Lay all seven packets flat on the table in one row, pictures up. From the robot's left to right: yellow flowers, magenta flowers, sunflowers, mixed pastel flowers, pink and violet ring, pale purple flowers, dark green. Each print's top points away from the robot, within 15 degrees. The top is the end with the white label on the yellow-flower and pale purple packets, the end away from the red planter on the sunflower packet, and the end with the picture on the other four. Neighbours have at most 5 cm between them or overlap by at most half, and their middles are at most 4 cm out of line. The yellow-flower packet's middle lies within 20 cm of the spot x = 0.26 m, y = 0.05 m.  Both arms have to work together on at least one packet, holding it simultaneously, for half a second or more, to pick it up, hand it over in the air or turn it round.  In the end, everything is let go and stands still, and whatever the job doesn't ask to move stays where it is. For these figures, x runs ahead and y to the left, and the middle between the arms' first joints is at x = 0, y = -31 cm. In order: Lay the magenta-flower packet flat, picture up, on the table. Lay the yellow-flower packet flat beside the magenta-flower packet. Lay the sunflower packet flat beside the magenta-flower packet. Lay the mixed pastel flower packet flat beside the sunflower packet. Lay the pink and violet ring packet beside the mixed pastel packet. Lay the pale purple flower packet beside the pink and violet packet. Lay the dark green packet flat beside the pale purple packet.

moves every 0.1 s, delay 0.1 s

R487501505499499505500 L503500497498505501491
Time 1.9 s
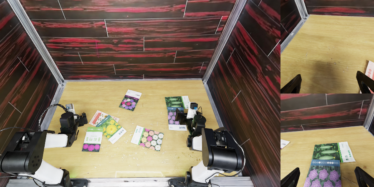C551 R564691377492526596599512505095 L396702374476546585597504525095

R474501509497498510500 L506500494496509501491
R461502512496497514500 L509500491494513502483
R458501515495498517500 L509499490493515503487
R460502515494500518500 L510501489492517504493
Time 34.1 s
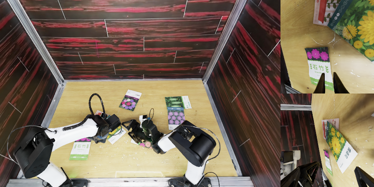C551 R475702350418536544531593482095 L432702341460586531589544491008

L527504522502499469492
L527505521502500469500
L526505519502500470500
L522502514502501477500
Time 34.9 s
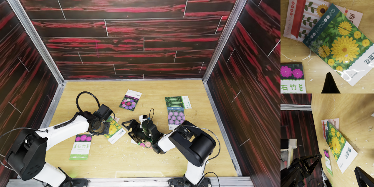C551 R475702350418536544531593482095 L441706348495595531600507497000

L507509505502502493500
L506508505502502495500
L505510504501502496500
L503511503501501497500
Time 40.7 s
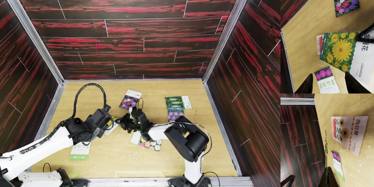C551 R461694358413536534531593479003 L441674345488573567582546465056

R511492488478478501499 L494468500510505510500
R510490485479476502499 L502480495509507508506
R511490485480476502499 L509490489510510506506
R512492486480475502499 L517500481513515507513
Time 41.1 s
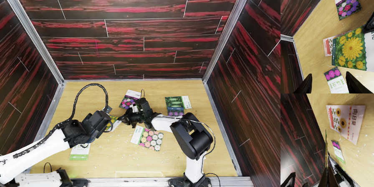C551 R465689358408539507535587465003 L442669343488566574572557460062

R513497486479476502499 L519509477514517508510
R510506486483482501499 L515503486512512505505
R511508484484484500499 L515499490513510503509
R510506485486486500499 L515496493513509501509
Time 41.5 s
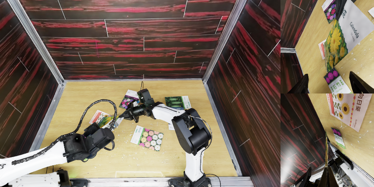C551 R467686356408538486540582459003 L447675336496560580558566453075

R508501492488487501499 L515499489512510501505
R508502494490490502499 L512496492510507500500
R509504494491492501499 L511493495510506499500
R508506494492494501499 L509493496509505499500
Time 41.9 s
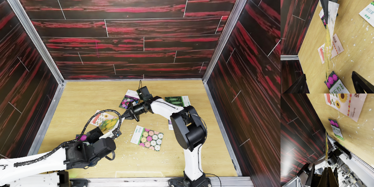C551 R468684354410536473544579457003 L451678332503555584550572451080

R507505496493495501499 L508495495508504499500
R506504498494496502499 L507494496507504499500
R505503500494496502499 L507494496507503499500
R505503500495496502499 L506495496507503499500
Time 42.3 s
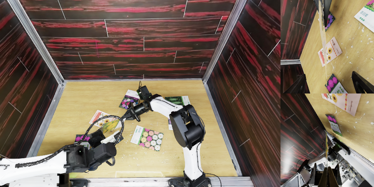C551 R469684353412535468546577455003 L453679330507552585545575451080

R505503501495496502499 L506495496507503499500
R505504500495497502499 L505495497506502499500
R505505500495498502499 L504492499505501498500
R504505500496499502499 L503491501504500497500
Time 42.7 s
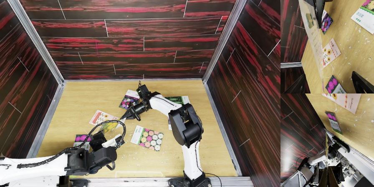C551 R469683353413534465547576456003 L455680328510549586542577451080

R503505501497499502499 L501492501504500497500
R503505502497500502499 L501493501504499497500
R503505502497500502499 L500493501503499497500
R503505502497500502499 L500492501503499497500
